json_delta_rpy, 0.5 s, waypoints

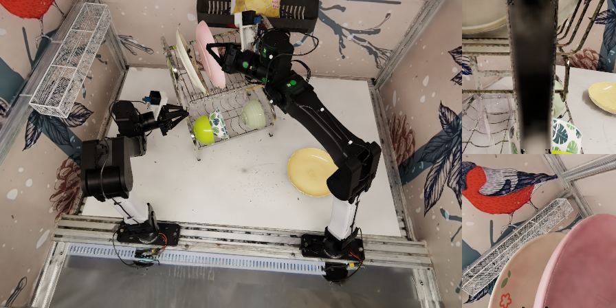R 406 116 440, 44 90 0, 74 -36 -57, 8. L 357 215 215, 42 -91 0, -91 -42 1, 18. Camera -176 32 951, 47 2 -88, 7 -100 1

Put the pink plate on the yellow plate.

{"right": {"position": {"x": 5.8, "y": -17.0, "z": 19.9}, "rotation": {"roll": 12.0, "pitch": 5.6, "yaw": 0.3}, "grip": 0.00}, "left": {"grip": 0.00}}
